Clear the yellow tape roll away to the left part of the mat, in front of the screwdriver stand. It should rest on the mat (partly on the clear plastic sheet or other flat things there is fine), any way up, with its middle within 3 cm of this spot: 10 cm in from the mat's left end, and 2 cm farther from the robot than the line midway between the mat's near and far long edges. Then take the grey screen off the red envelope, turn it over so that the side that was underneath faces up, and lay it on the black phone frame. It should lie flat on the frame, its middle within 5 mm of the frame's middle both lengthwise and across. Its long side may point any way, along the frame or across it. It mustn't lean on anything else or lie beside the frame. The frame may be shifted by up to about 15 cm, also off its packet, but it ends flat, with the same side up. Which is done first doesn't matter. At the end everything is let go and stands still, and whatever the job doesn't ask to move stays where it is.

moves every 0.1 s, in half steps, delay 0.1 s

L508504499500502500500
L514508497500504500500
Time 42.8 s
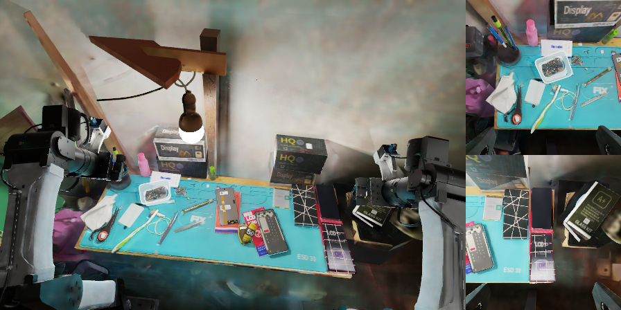C548 R598637341505587548600499491095 L420634356505586551600499492095

L543528492498512502500
L571542487498520502500
L607556482499530504500
L623564483501532504500
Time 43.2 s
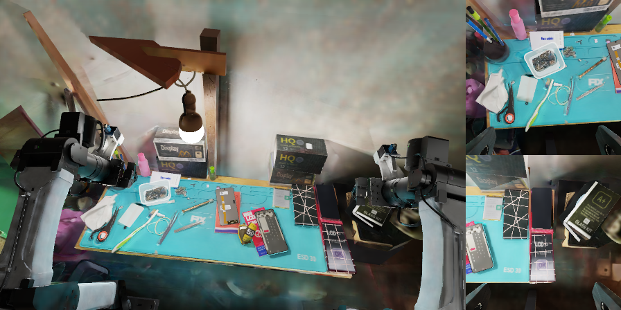C548 R598637341505587548600499491095 L431642353510588546598499480095

L636572485501534504500
L636576489501532504500
L637574495503532504500
L640574497504530501500
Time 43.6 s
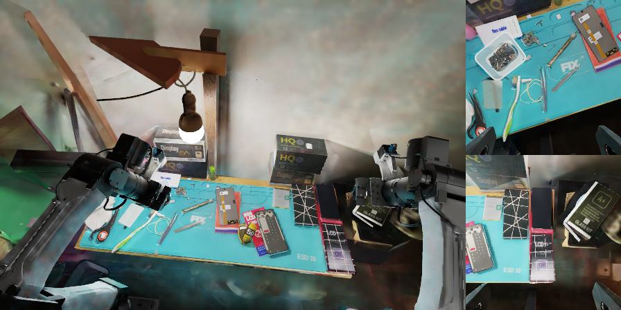C548 R598637341505587548600499491095 L455656347518591537589501455095

L642580500502530502500
L646582499502532502500
L648582499502532500500
L652580496502534500500
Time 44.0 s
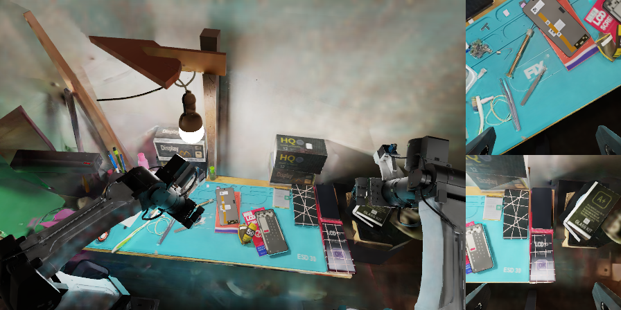C548 R598637341505587548600499491095 L479671343522593529577502436095

L652580494500536498500
L653580492500536498500
L641564494501534496500
L631546496502532491500
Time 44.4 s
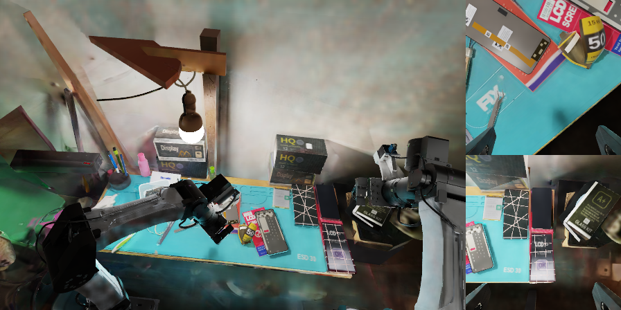C548 R598637341505587548600499491095 L500688340521596520563502422095

L598520500502524489500
L569506501502518489500
L541496503502510491500
L527492501501508494500
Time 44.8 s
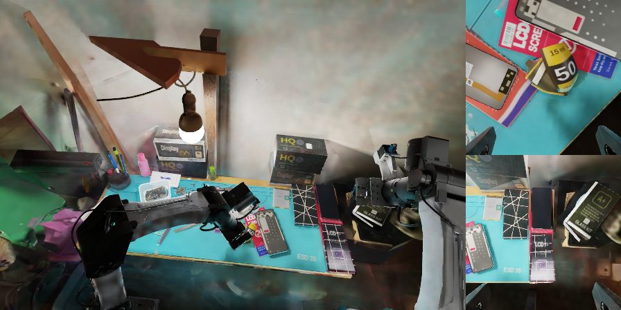C548 R598637341506587548600499491095 L510692340525595518556501417095

L520494498501506496500
L518494499501506496500
L516496497499506496500
L516496497499506496500
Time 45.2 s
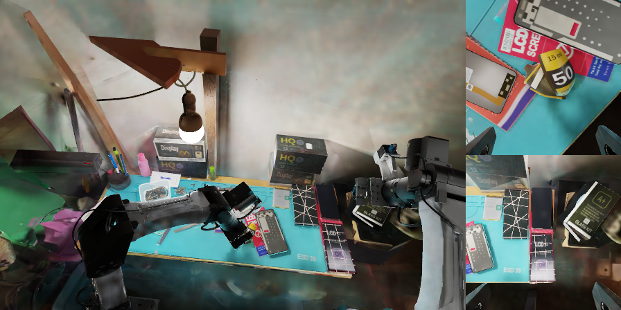C548 R598637341506587548600499491095 L511692340526595518555501417095

L516496497
L516496497
L516496497
L514496499
L512498498
L512498498
L512498498
L512498498
L510498498
L510498498
L512498498
L510498498
L510498498
L510498498
L510498498
L510498498
L510498498
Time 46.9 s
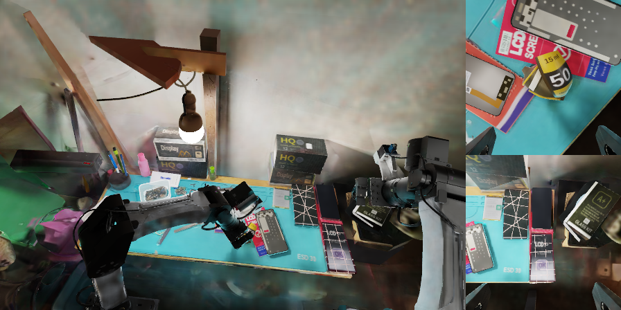C548 R598637341506587548600499491095 L512692340527595518554500416095

L508498499
L506498499
hold
hold
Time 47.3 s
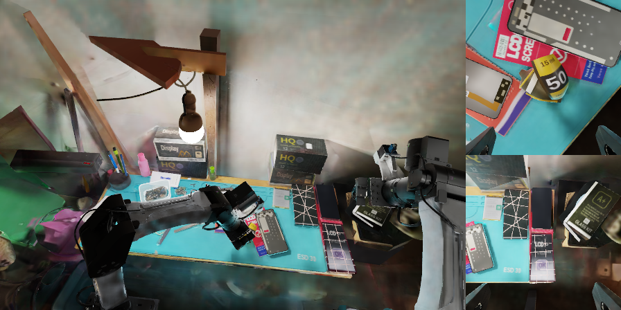C548 R598637341506587548600499491095 L513691340528594518553500416095

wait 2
L503504504
L505508507
L519522515500502500500
L529536523500506500500
L531546525
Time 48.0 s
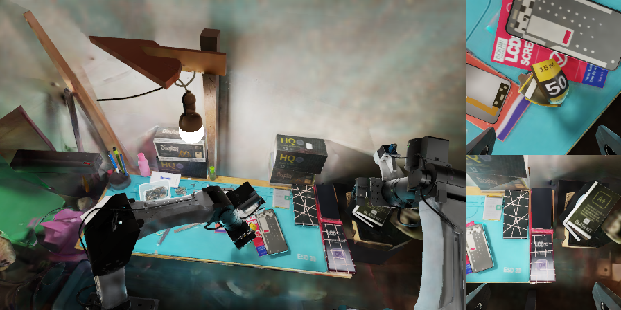C548 R598637341506587548600499491095 L516694341528595517552500415095

L524548522
L518538519
L513526518
L511522514
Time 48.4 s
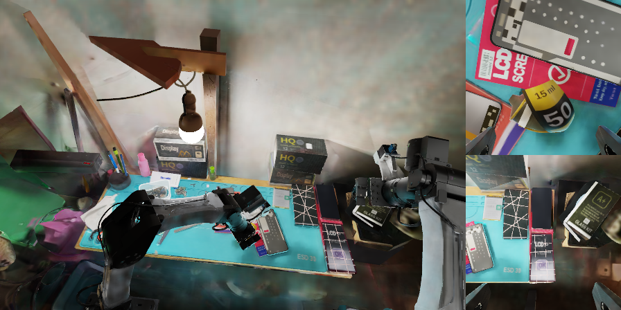C548 R598637341506587548600499491095 L519702343527595516550500414095

L508520513
L506520511
L502520510
L500520510
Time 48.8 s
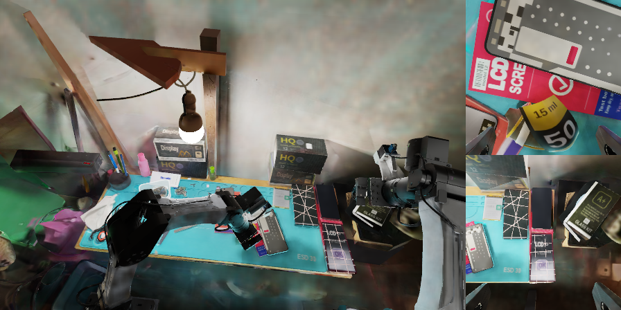C548 R598637341506587548600499491095 L521705344528594516550500414095

L499514508
L497516507
L497516505
L495514505
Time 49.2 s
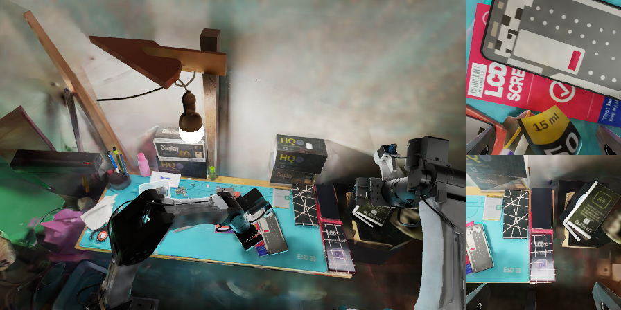C548 R598637341506587548600499491095 L522706345529594517550500414095

L493512505
L491508506500498502495
L491508504500498502495
L490508502500498502490
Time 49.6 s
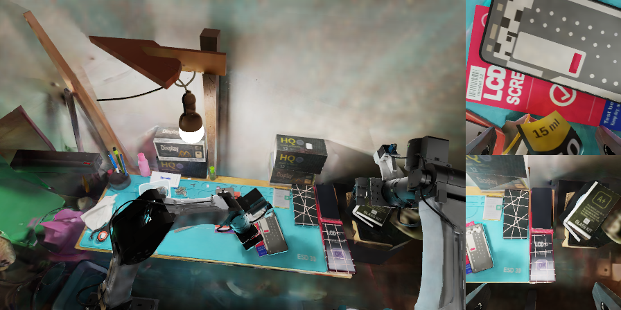C548 R598637341506587548600499491095 L523707345529594517550500414091

L491508504498498502490
L488508502498498502490
L488510502498498502490
L488508502498498502490
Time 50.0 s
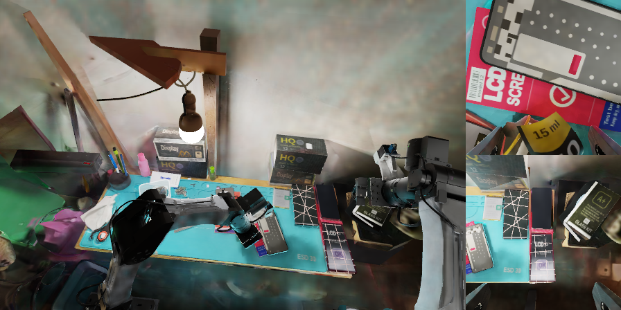C548 R598637341506587548600499491095 L523707345530594517550500414076

L488508502498498502490
L488510502499498504490
L488510502499498504490
L488508502499498504490
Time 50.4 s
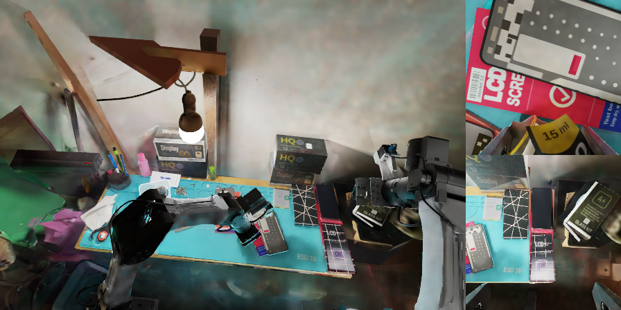C548 R598637341506587548600499491095 L523707345530594517550500414062

L488508502499498504490
L488508502498498502490
L488508502498498502495
L488508502499498504495
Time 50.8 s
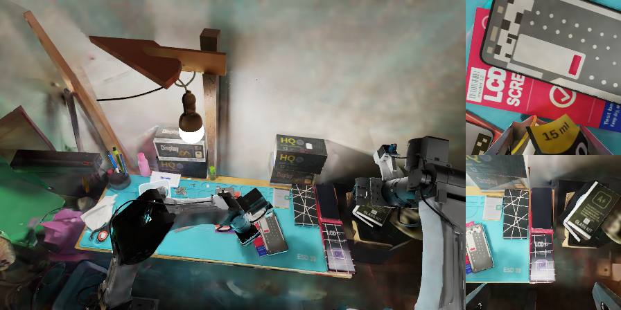C548 R598637341506587548600499491095 L523707345530594517550500414059

L488508502498498502495
L488508502498498502505
L488508502
L488508502
L488508502
L490508500
L491508498
L491508498
L491508498
L491508498
L491504498
L491500498
L491480498
L491460498
L487430498
L486402501
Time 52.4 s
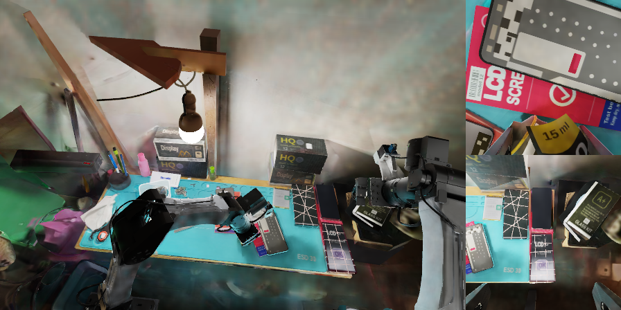C548 R598637341506587548600499491095 L522706344527595516550500413059

L466382512
L445372520505498495500
L400390531503496495500
L370412536502494498500
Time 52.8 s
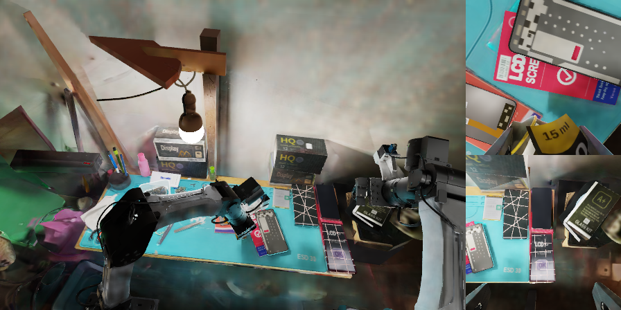C548 R598637341506587548600499491095 L515692348528594517552500414059

L344444535500490500500
L333466531500488502500
L337476530500486500500
L341478533502486498500
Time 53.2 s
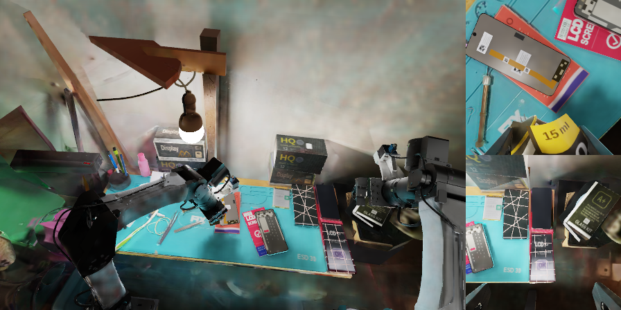C548 R598637341506587548600499491095 L487687355525595519561499421059

L344476537504486497500
L346478535504486497500
L348478534504488497500
L349480532504488497500
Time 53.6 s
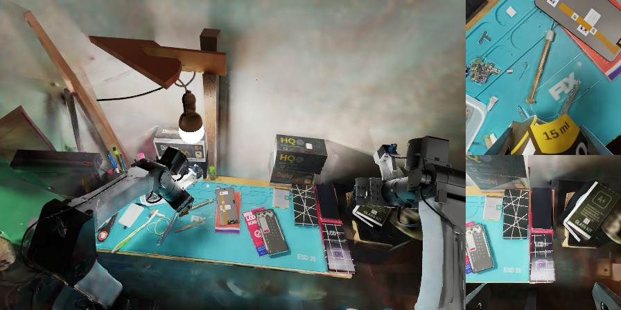C548 R598637341506587548600499491095 L459686364522595522572499431059

L349480532504490497500
L351480531504490497500
L354482535504492497500
L357484543504492497500
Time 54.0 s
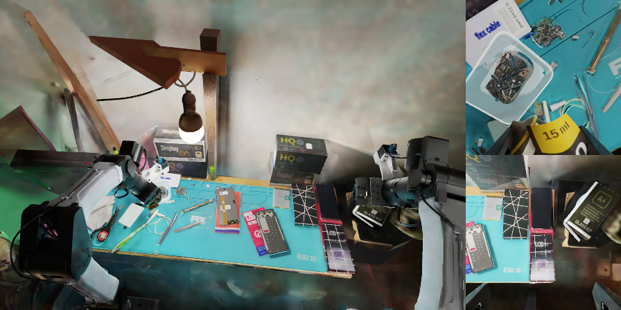C548 R598637341506587548600499491095 L432686369519595525581499441059

L373500542504496497500
L389512537504498497500
L422532529
L444544527506506497500
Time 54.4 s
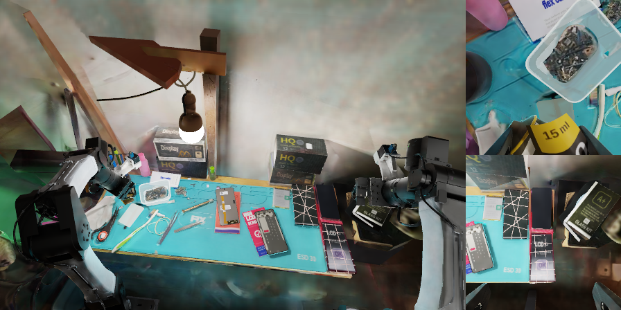C548 R598637341506587548600499491095 L410691374518595525585498447059

L470550524508508499500
L486556521508508499500
L496556513506506499500
L500552512506504499500
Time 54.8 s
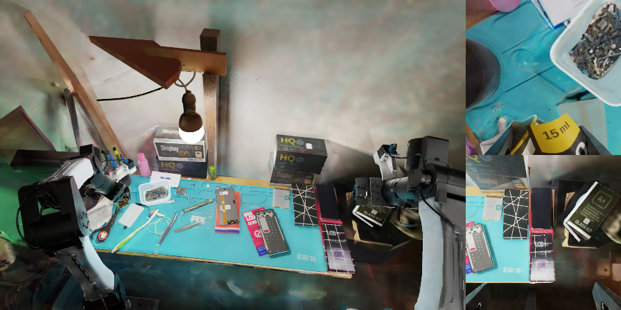C548 R598637341506587548600499491095 L406701376519595524583497445059

L501534514508502499500
L501522514508500499500
L501508514508500499500
L501506514506500499500
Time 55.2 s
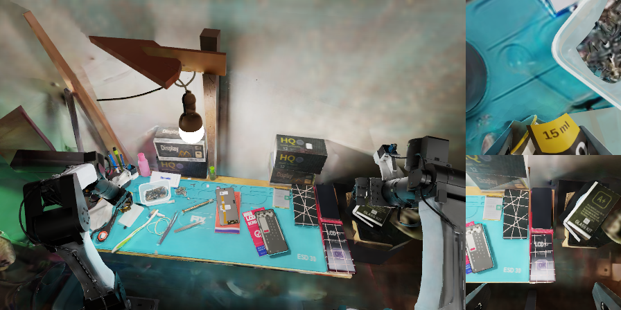C548 R598637341506587548600499491095 L406706376519595525583498444059

L501504514
L500504512
L500504512
L500504512
L500504512506500499519
L500504512506500499519
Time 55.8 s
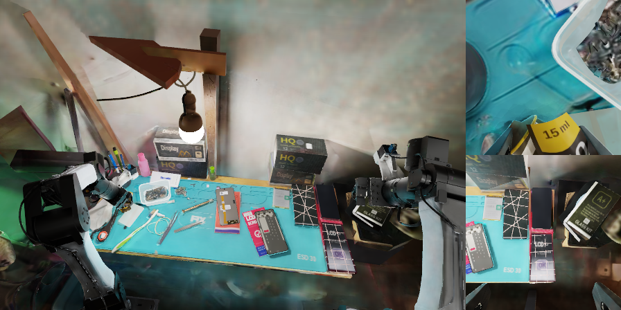C548 R598637341506587548600499491095 L406706376519595525583498444065

L500504512504500499513
L501500506
L503498504
L503496504
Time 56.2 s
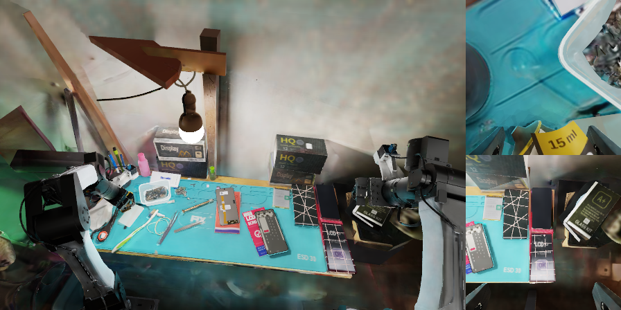C548 R598637341506587548600499491095 L406707377519594527583499444078

L503496504
L503496504
L503496504
L503496504
L503496504
L503494504
L503494504
L503494504
L503494504
L502494502
L500496502
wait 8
L500494498
L498490498
L494470491
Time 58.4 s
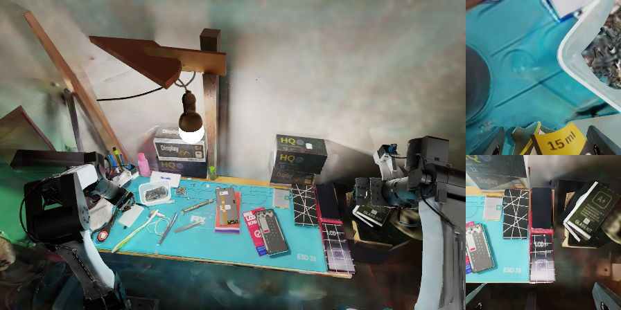C548 R598637341506587548600499491095 L406707377520594526583498444078

L492450487
L486424478
L483400473
L504392467
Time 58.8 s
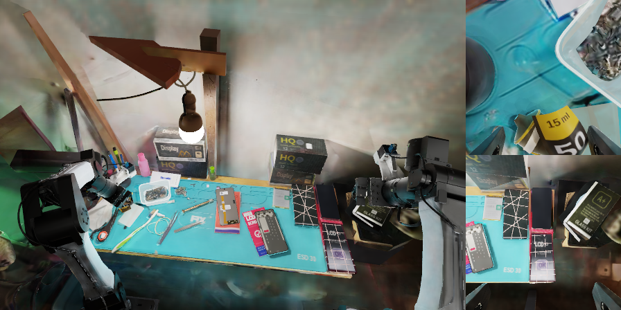C548 R598637341506587548600499491095 L404700376520594526584497445078

L527398460
L579424455500496500500
L618446456500488498500
L655474457502474498509
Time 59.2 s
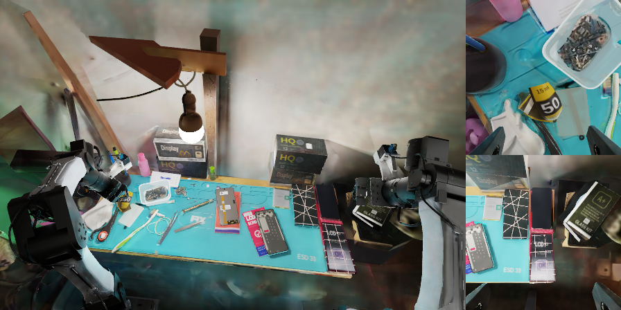C548 R598637341506587548600499491095 L413685372520593530583500445078

L661498456502460498509
L652514466504444499510
L645514481508434501506
L638518497507428503507
